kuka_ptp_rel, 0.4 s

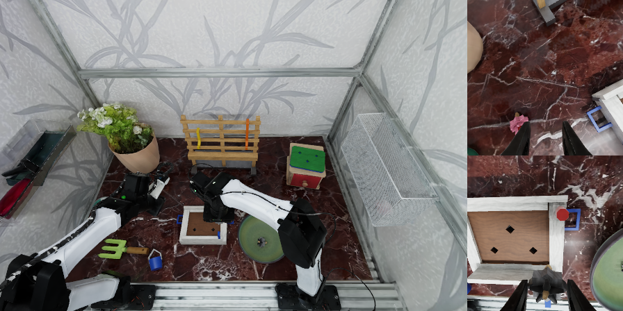R joints 53 108 90 -68 0 53, 228 -8 121, 6 6 -100, -2 -100 -6, 37. L joints -13 72 42 -24 0 16, 313 228 115, 57 -14 -81, -45 -88 -17, 31. Camera -111 -71 898, 63 1 -78, 0 -100 -1

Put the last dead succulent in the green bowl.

R: PTP_REL {A1 -3.57, A2 -8.55, A3 -9.88, A4 1.77, A5 1.52, A6 -3.59}
R: GRIP(0.0)
L: PTP_REL {A1 -3.34, A2 4.12, A3 5.92, A4 -5.78, A5 0.09, A6 4.01}
L: GRIP(29.4)
